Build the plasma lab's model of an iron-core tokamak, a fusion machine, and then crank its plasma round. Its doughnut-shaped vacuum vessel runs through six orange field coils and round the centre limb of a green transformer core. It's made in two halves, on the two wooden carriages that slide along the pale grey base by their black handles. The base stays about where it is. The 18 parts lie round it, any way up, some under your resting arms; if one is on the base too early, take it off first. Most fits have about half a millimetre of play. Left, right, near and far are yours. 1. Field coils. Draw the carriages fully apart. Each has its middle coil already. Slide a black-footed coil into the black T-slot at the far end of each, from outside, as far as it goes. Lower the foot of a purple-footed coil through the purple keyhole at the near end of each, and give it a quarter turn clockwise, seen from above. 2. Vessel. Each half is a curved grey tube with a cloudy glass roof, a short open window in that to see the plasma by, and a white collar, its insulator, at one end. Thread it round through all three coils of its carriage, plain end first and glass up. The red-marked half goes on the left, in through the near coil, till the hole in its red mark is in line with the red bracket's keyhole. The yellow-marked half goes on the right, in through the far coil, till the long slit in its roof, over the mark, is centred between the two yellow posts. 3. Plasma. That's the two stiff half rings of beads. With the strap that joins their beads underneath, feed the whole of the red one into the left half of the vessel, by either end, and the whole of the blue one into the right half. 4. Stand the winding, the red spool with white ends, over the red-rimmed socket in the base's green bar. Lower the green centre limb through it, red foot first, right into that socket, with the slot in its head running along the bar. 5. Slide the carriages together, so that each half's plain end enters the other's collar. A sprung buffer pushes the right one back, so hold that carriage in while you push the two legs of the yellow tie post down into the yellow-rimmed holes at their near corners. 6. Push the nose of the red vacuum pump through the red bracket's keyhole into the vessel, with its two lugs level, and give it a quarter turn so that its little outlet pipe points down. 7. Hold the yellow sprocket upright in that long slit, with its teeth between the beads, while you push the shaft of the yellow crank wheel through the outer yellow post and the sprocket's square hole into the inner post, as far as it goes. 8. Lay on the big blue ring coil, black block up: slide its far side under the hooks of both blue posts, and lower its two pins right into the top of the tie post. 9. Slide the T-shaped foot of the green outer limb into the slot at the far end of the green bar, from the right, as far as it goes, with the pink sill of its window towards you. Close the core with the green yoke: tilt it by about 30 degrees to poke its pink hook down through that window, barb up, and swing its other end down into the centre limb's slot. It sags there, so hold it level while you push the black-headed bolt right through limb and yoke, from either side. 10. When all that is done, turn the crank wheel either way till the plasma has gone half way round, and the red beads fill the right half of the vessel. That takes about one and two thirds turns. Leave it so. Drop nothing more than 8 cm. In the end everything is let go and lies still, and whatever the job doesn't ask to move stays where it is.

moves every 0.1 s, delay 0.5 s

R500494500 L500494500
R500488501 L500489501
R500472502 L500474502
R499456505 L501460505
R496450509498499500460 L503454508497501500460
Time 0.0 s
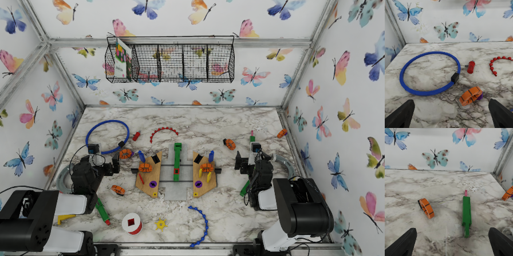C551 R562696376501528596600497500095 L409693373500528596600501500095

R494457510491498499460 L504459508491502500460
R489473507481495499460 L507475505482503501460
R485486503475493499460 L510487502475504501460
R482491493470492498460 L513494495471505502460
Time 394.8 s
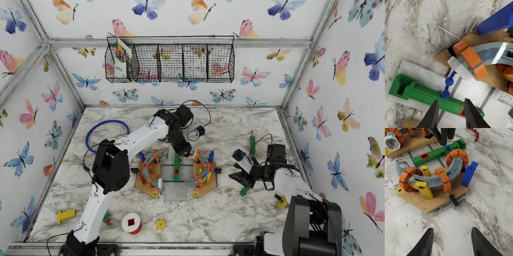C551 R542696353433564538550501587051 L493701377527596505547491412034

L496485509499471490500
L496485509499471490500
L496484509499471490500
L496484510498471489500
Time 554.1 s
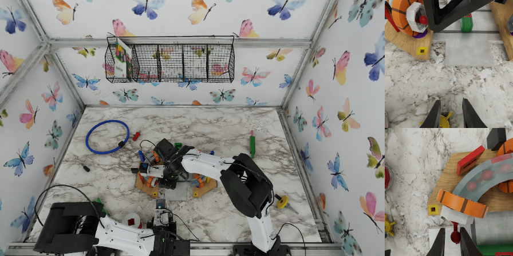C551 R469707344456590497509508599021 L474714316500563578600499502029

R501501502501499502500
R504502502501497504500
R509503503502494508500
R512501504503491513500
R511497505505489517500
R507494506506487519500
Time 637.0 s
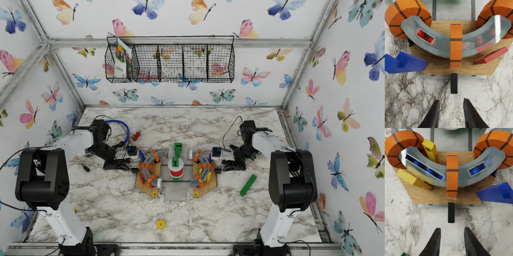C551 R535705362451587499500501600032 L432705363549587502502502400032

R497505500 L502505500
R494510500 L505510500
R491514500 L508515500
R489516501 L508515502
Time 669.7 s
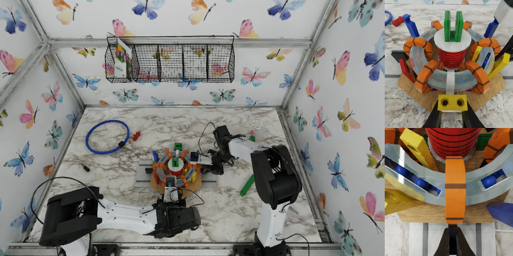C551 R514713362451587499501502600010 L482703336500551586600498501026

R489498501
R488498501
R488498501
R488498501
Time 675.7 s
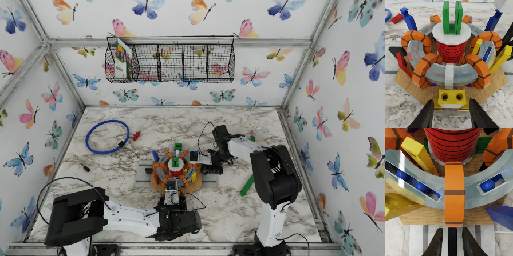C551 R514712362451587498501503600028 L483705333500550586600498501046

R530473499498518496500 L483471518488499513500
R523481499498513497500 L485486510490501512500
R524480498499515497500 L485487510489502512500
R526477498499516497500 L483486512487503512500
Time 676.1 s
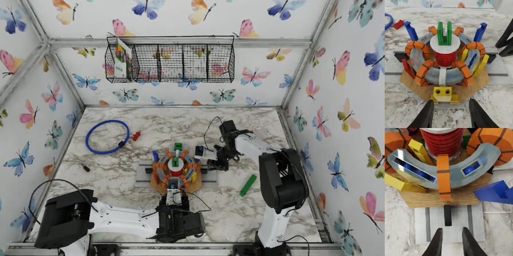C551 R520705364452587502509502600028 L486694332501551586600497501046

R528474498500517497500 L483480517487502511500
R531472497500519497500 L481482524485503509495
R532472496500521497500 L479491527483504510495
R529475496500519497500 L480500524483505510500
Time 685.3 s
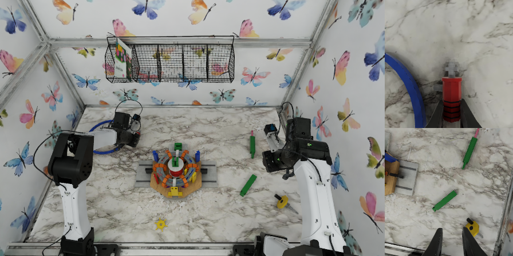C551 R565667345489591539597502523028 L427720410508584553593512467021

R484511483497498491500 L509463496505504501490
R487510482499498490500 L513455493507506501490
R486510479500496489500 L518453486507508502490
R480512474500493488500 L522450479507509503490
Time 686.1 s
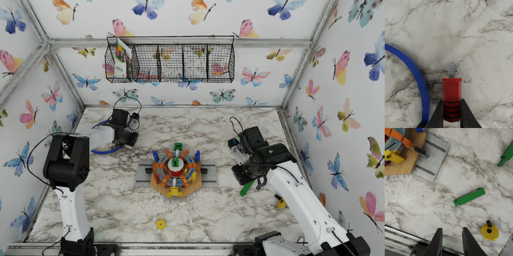C551 R543676336494596527588493546028 L427712405508587549593512465021

R500504485506498490500 L515474475506509504490
R499505483508496490500 L516478471506510504490
R495506478509492489500 L517479460506512505490
R492506483510493491500 L518477459508514505490
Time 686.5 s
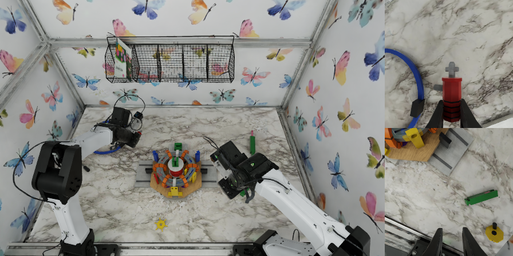C551 R535680328498596527580486558028 L433702397511586551589514457021

R492505491512497494500 L517478460510514504490
R490505496513498496500 L515483460509514504490
R494502501512500497500 L511486473509511503490
R486503508513503500500 L510488475509511503490
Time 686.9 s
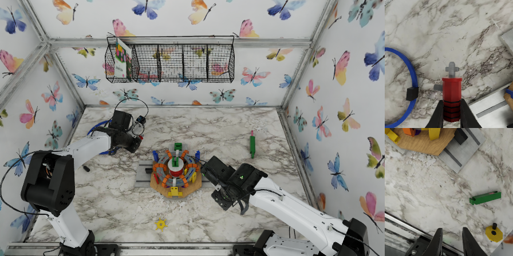C551 R529683321502595531570477567028 L437698386513586549584517448021

R478505514514505503500 L509491472510512503490
R470509516515505505500 L510494463510514504490
R477506514513504505500 L510490475510511502490
R474504516514505507500 L508490478511511502490
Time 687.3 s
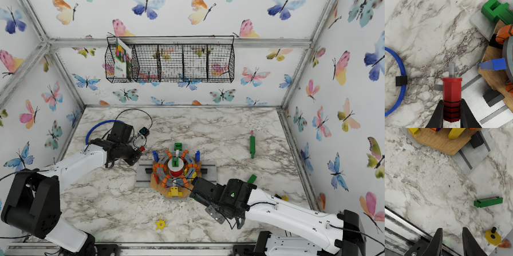C551 R525685316503593537564470571028 L441696373516586549576521439021

R469504517515506509500 L506495475511511502490
R462508518516507511500 L506501464510514503490
R472506515513506509500 L506497476510511502490
R470504514514507511500 L506497482510510501490
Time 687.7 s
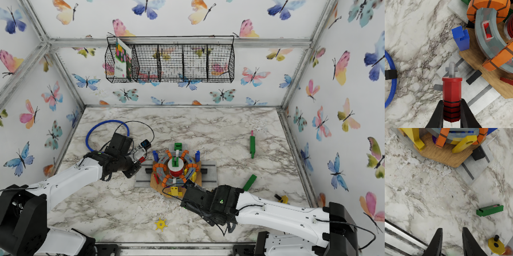C551 R517689318500589546565465567028 L443698360518586549567525430021

R465504514516507514500 L504501482510510501490
R463507512516507514500 L503504478509511501490
R462510511516508516500 L505500485509509500490
R459508511517509519500 L507497495509507499490
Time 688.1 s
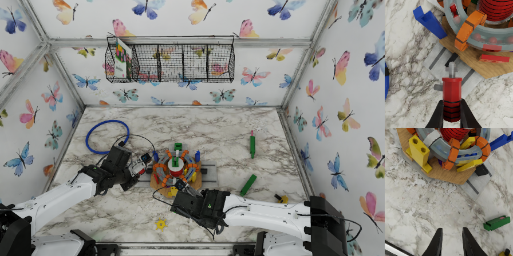C551 R508693322495584553570465562028 L443700349521585549558530424021

R465504509515509518500 L508496500508505499490
R465505507515509520500 L510498505508504499490
R465505505515510522500 L512499508508503498490
R473503504513509518500 L512498509508502498490
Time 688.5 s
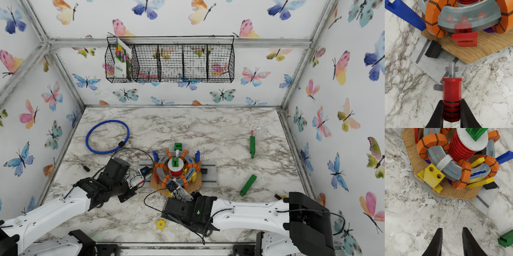C551 R499697324489579561575466558028 L442703342522584549552532421021

R476503502513509519500 L512501510507502498490
R479500502512509520500 L513500510507501497490
R480502500512509519500 L514500511507501497490
R486500501510507514500 L512498509507501496490
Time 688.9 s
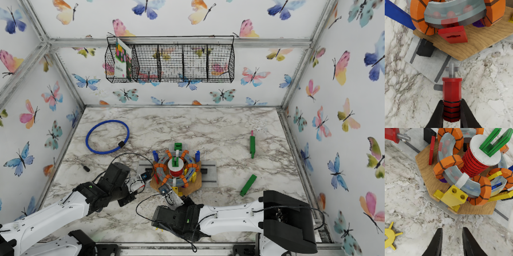C551 R486703325480569570583474550028 L443705340523584549548534419021

R489498501509507514500 L510495509507500496490
R492497501508507513500 L509494508507500496490
R493500499508507512500 L509495507506500496490
R494501498507506511500 L508495506506500497490
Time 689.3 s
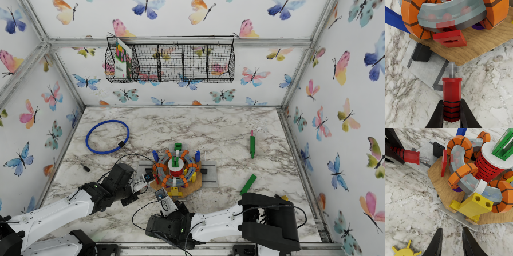C551 R479707324473560576588483545028 L445708341522584549547535419021

R495501498507506510500 L508495505506500497490
R498498500506506508500 L507495504506501497490
R498499500506506508500 L507495504505501497490
R499500499506506508500 L506494504505500497490
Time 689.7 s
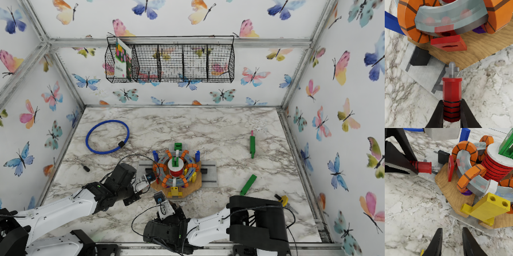C551 R475708323469553579591491541028 L446709342523583550547536419021

R500500499506505507500 L506494504505500497490
R502500499506505505500 L506493504505500497490
R503497501505505503500 L506493505505501497490
R504496501505504502500 L505493504505501497490
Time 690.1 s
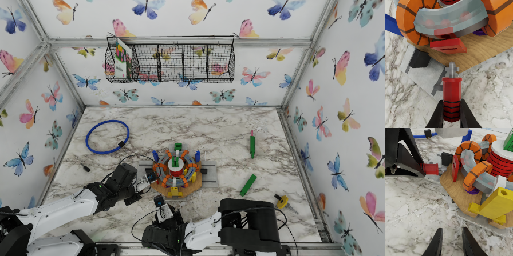C551 R472709322467549580592497539028 L447709342523583551547536419021

R504497501504504502500 L504494503504500498490
R504497501504504501500 L503495502503500498490
R504498501503503501500 L502496502
R503500501503502500500
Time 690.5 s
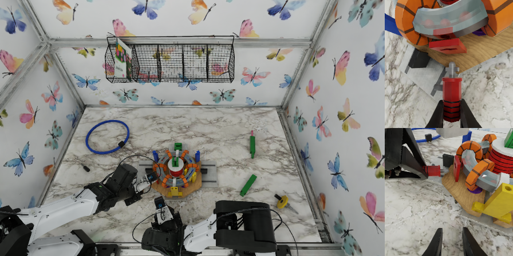C551 R471710322466547582592500538028 L447709343523583551547536420021

R502500501
hold
hold
hold
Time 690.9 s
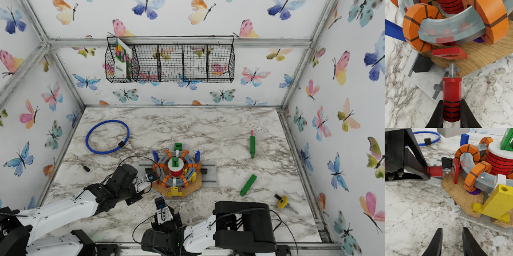C551 R472709322467544583593501537028 L448708343525580554547538421021

hold
hold
hold
hold
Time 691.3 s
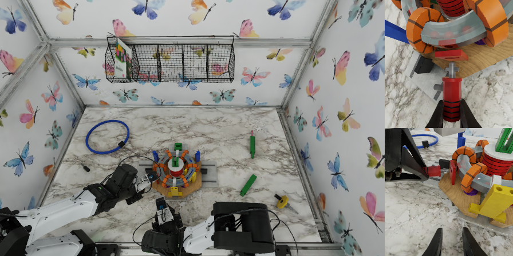C551 R472709322468542585594500535028 L449708344526580554548538421021

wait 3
L500501500502500501490
L501501501505500501490
L501501503505499501490
L503498505505500500490
L504495506504500500490
L503496505
L503498504
L503498503
L503498503
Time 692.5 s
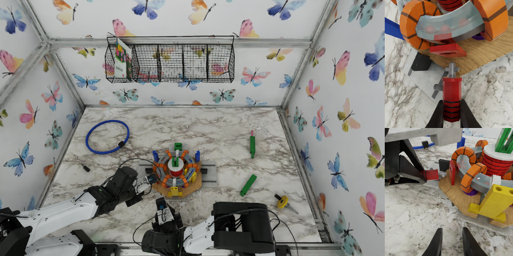C551 R472709322468542585594500535028 L448709343524579556547540422021

L502499502
L501499502
hold
L501498501
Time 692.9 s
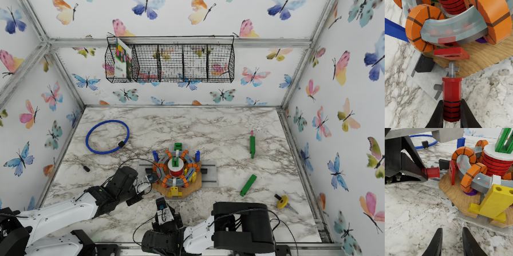C551 R472709322468542585594500535028 L448708344524578557548542423021

L501498501
L501498501
L501498501
L501498501
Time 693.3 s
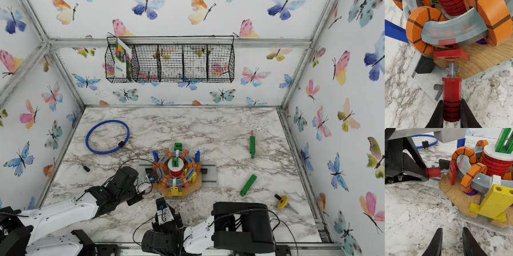C551 R472709322468542585594500535028 L449708344524578558547542423021

hold
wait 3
L501500500
L502500500
L503500501
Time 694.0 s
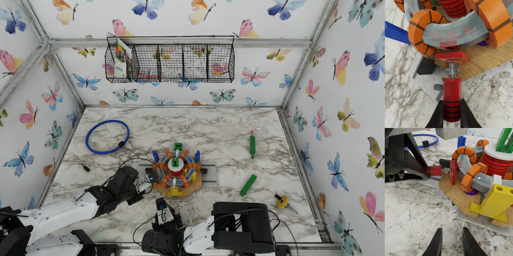C551 R472709322468543585594500535028 L449708345524578558547543423021

L503501501
L503501501
L503501502
L502501502
L502501501
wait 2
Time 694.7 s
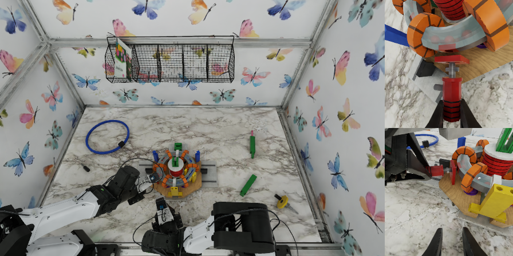C551 R472709322468543585594500535028 L450708345524578558546543422021

hold
hold
hold
hold
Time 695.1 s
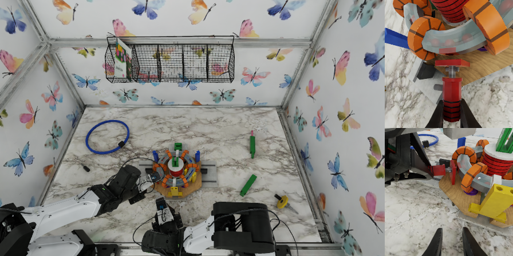C551 R472709322468543585594500535028 L451708345525578558546544423021

L501501500
L502501501
L502501501
L502501501
L502501501
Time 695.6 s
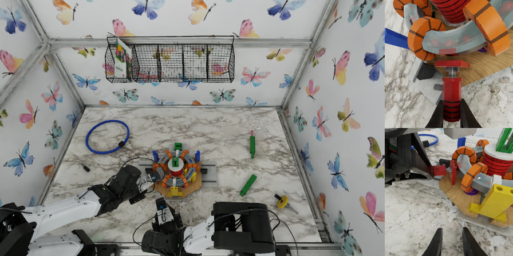C551 R472709322468543585594500535028 L451708345525578558547543423021

L502501501
hold
hold
hold
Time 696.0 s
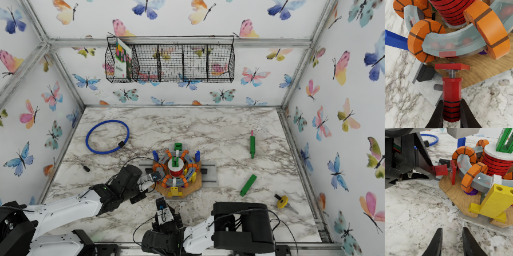C551 R472709322468543585594500535028 L452708346525578558547543423021

hold
L500501499500499500490
L500501499500497500490
L501501499500496500490
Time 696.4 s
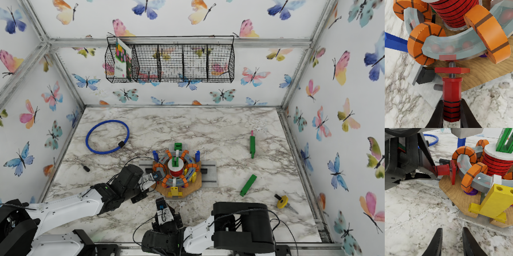C551 R472709322468543585594500535028 L452708346525578558547543423021

L501501499499495500490
L501501500499496500490
hold
L500501501499500500490
L500501501
L500501501499502501490
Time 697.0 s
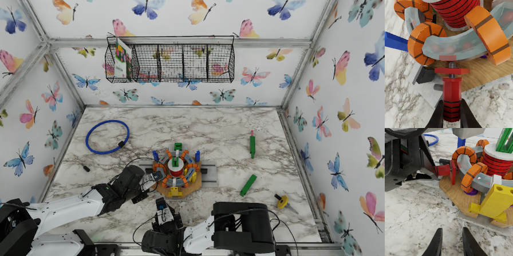C551 R472709322468543585594500535028 L453708346523577559549543425021

L501501501500504501490
L501501501500505501490
L502501501500505500490
L501501501499504500490
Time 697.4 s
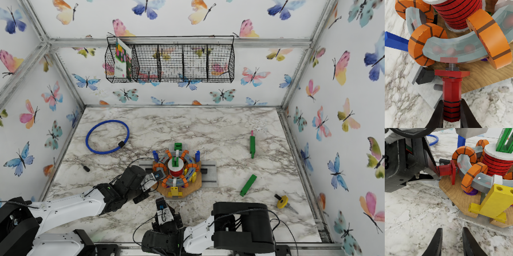C551 R472709322468543585594500535028 L453708346522577559551543425021

L501501500499503500490
L502501500499503500490
hold
hold
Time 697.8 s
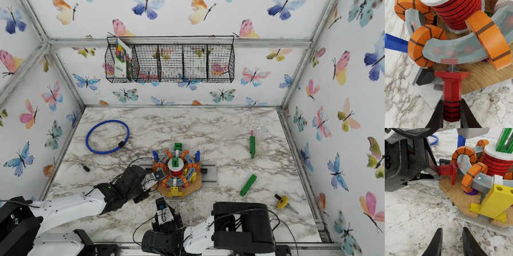C551 R472709322468543585594500535028 L453708347522577559549544425021

hold
hold
hold
L501501499495501497490
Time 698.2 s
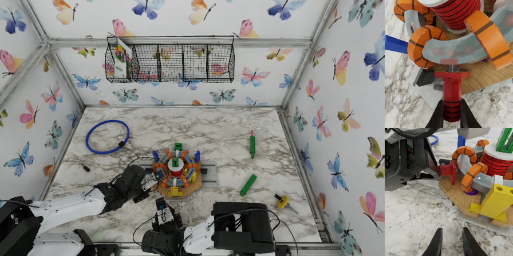C551 R472709322468543585594500535028 L453708347523577559548544424021

L501501499492501495490
L501502499486502491490
L501501498482501489490
L502501497479502488490
L502501497478501488490
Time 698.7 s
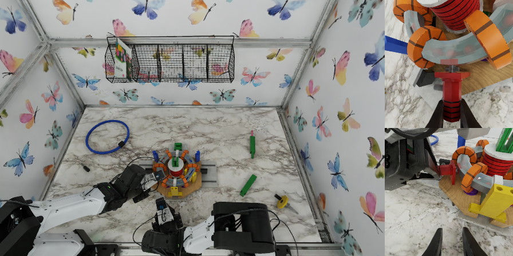C551 R472709322468543585594500535028 L453708347523578559547544424021

L502501497478501487490
L502501496478501487490
L503501496479501487490
L503501496479501487490
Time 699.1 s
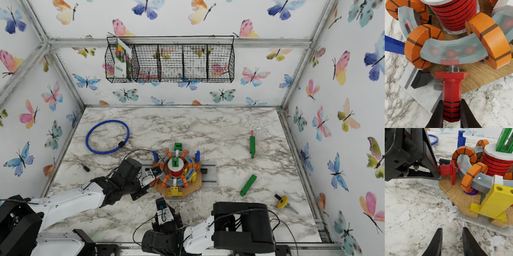C551 R472709322468543585594500535028 L454708347532584545550525417021

L502500496479501487490
L502500496478501487490
L502500496478501487490
L502500496479501487490
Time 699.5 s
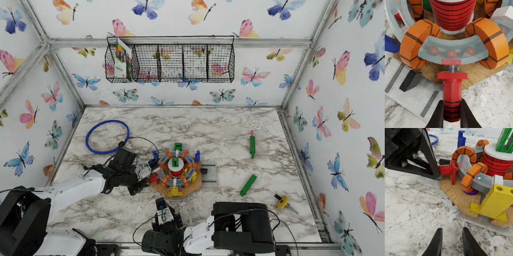C551 R472709322468543585594500535028 L454708346544587524552498414021

L502500496479501487490
L502500496479501487490
L502500496479501487490
L502499496479501487490
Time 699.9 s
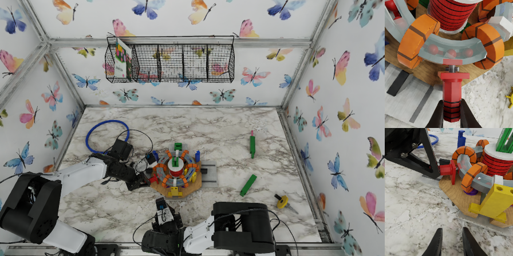C551 R472709322468543585594500535028 L454708345555584504550472418021

L502499496479501487490
L502499496478501487490
L502499496478500487490
L502499496478500487490
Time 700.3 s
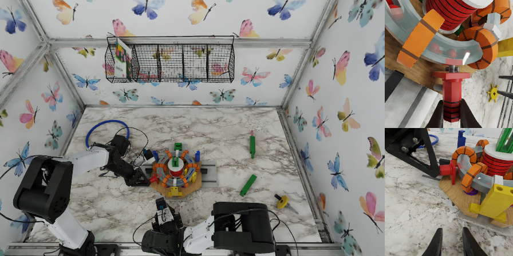C551 R472709322468543585594500535028 L455708345564576488545450426021

L502499496479500487490
L502499497478500487490
L502499497481500488490
L502499497483500490490
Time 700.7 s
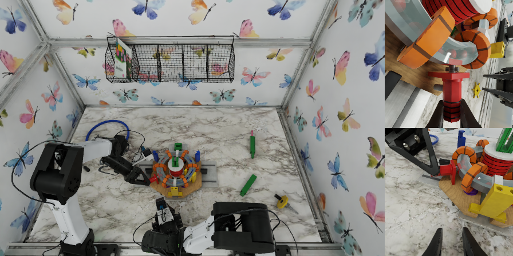C551 R472709322468543585594500535028 L455708344573562472537430440021

L502499497490500493490
L502499498494499496490
L502500498496499497490
L502500498496499498490
